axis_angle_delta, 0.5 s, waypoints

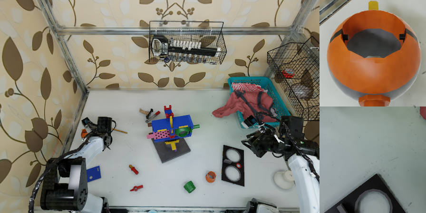R 260 -293 205, 56 35 -75, 61 -79 9, 31. L 329 397 81, 41 55 -73, 74 -67 -9, 10. Camera -120 54 893, 63 2 -78, 1 -100 -2

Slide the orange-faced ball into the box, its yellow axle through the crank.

right position: 1.8 3.5 0.6; rotation: -0.05 -0.66 0.75 31.7; gripper: 3.2
left position: -0.5 -5.3 2.7; rotation: 0.03 -0.02 -1.00 42.0; gripper: 0.0
